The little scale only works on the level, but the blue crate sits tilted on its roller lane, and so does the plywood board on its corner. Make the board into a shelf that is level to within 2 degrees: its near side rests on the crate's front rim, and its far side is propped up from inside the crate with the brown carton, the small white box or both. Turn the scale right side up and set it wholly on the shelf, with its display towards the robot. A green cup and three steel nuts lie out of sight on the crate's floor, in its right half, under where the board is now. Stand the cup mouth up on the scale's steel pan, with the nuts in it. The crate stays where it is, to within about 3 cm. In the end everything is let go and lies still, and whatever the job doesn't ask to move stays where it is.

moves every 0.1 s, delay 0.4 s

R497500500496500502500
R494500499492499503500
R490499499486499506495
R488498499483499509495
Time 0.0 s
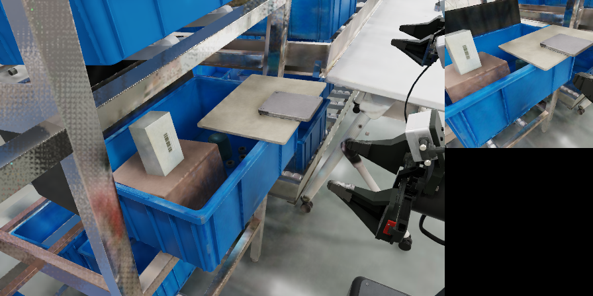C538 R600571451414505551449503414087 L540573341412500548452501412087

R486496498481500511493
R485496498480500511500
R485497498479501511494
R484497499479501511500
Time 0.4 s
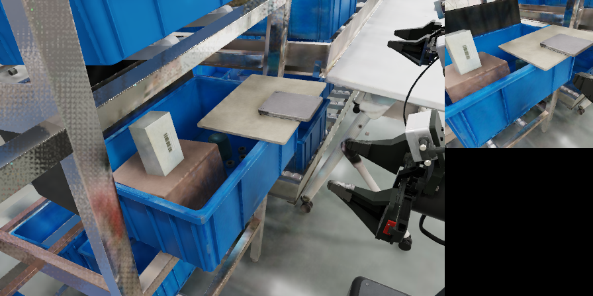C538 R597573450413509548451489413083 L540573341412500548452501412087

R483499498479501511494
R483499497479501510500
R483500496479502510494
R482502496479502510500
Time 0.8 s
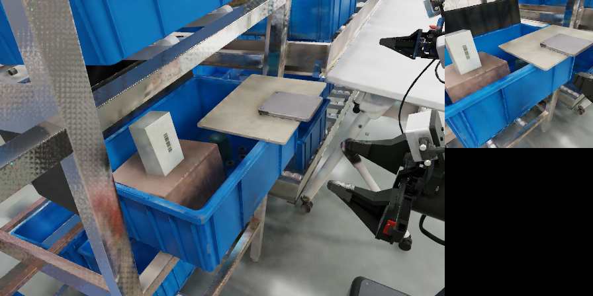C538 R591575449412513545454463420075 L540573341412500548452501412087

R482505496478502510494
R482505496478502510500
R482506494479503509494
R482507493479503509500
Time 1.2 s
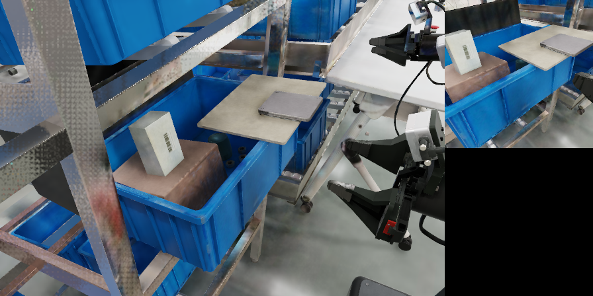C538 R585578447411518541457439433068 L540573341412500548452501412087

R483509493478503509494
R483510493478504509500
R484512492478504508494
R485514491479504508500
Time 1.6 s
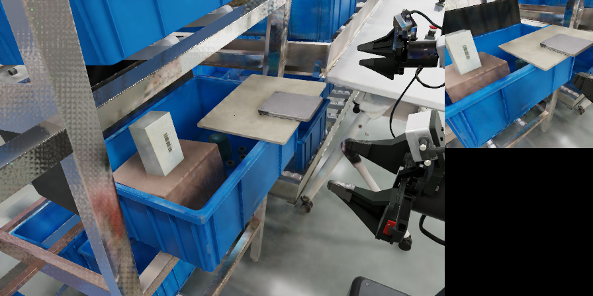C538 R578583443410521537462420454061 L540573341412500548452501412087

R487517490478504507494
R487517489478504507500
R488519490481504507494
R490519492486504507500
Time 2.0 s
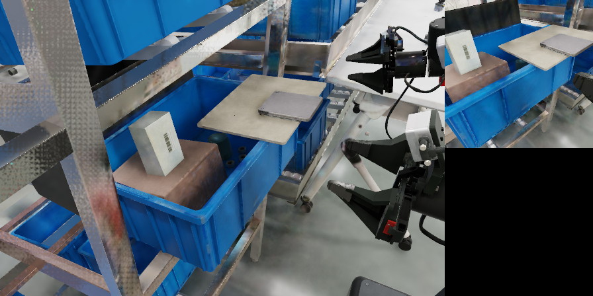C538 R572589440409525534467408479054 L540573341412500548452501412087

R492515495489504506500
R494507498492503505500
R496507499496502504500
R497510499499502502500
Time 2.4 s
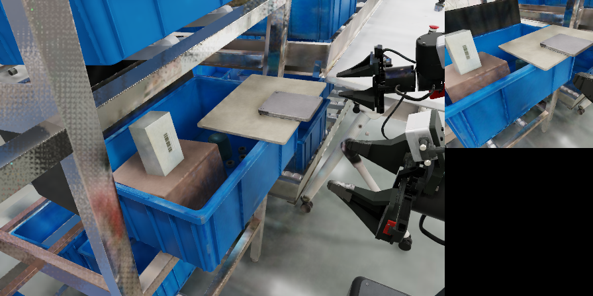C538 R568598435409528531471404502047 L540573341412500548452501412087

R497509500500501502500
R497507501
R498507501501501502500
R499508500
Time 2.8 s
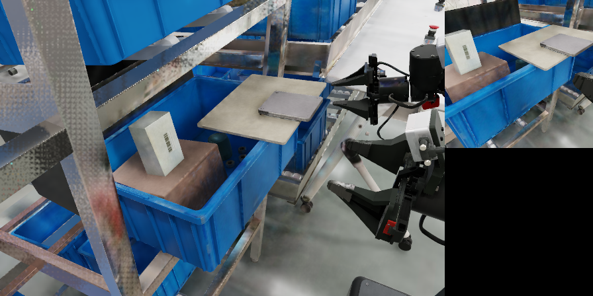C538 R566601433408526530476403509047 L540573341412500548452501412087

R499507501
R500505501500501501500
R501504501
R502503502
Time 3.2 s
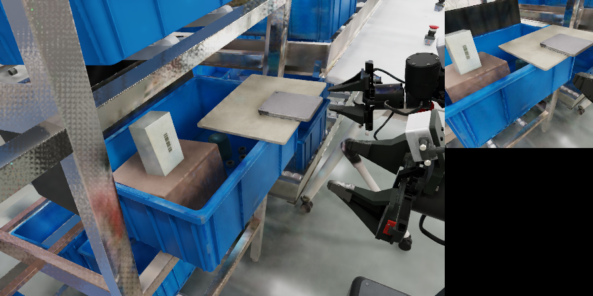C538 R564604433408523530478403509047 L540573341412500548452501412087

R502503502
R503504502
R503503502
R502502502
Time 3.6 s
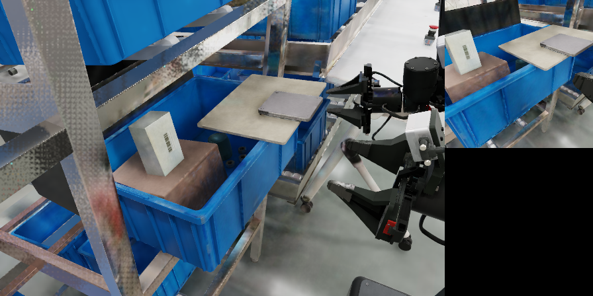C538 R563604433407522530480402509047 L540573341412500548452501412087

R502502501
R501502501
hold
hold
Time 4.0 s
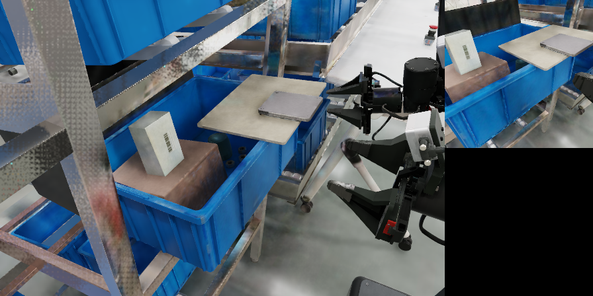C538 R564605433408522531480403509047 L540573341412500548452501412087

hold
R493501502 L496490504499500498500
R486502505501500501500 L491480508499501496500
R485504505 L483469514499500497500
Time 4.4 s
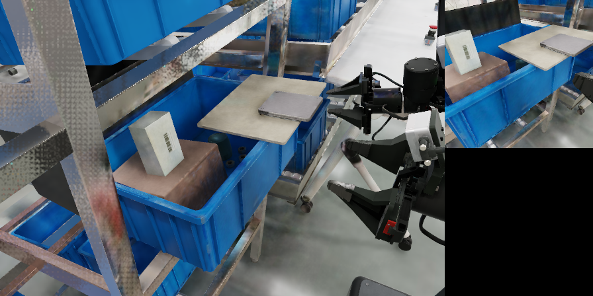C538 R564605433408523531479403509047 L540573341412500548452501412087

R487505504501499500500 L477462518500500499500
R489504503501499501500 L475466518500500499500
R494503502501499500460 L473472520501500499500
R497500500501499500460 L471479523501500499500
R499499499501499500467 L469482525500500499500
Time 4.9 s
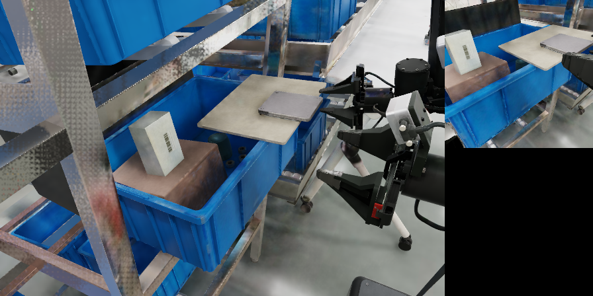C538 R559606436408520532482402509047 L535569346414511549451501413087

R499500498500499500487 L479483515
R500501498500499499488 L480487516501500501500
R500501498500499499488 L475493522500500500500
R500501499500499499488 L469495527500500499500
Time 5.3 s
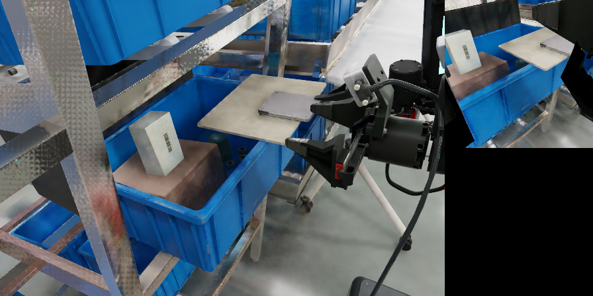C538 R557606436407520533482402509012 L525564355415516550450502414087

L479492517
L480495517501499501500
L476500522
L471505527500500500500
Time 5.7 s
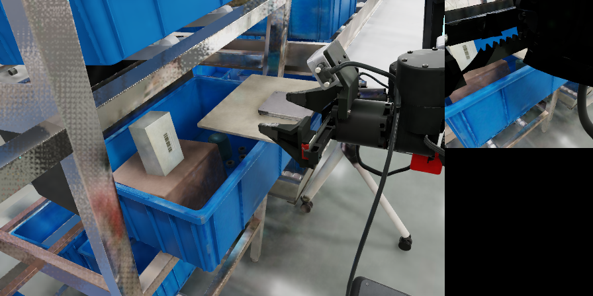C538 R557606436408520533482402509012 L517566362416520550449501414087

L480498517
L481499517501499501500
L478506522501500500500
L475513526500500499500
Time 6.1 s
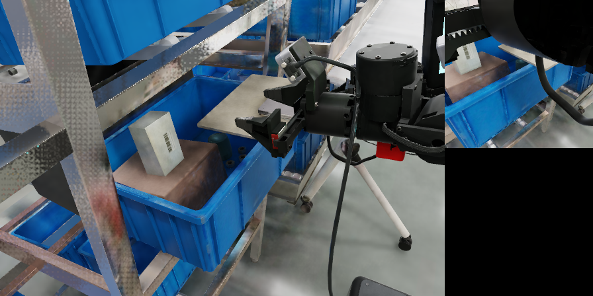C538 R557606436408520532482402509012 L510570369417523550449501414087

L483505517
R501495499 L484506516
R501489499 L480511520501499501500
R501485499 L478520524
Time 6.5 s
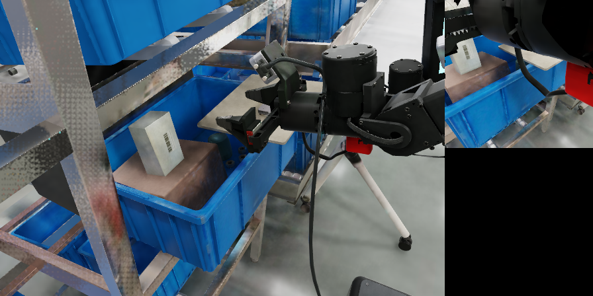C538 R557606436408520532482402509012 L504575376418527550449501414087

R499487500 L485509516
R502480502500501504490 L485509515501500501500
R504471503500502505490 L481513519
R505464506501502506490 L479524523500500500500
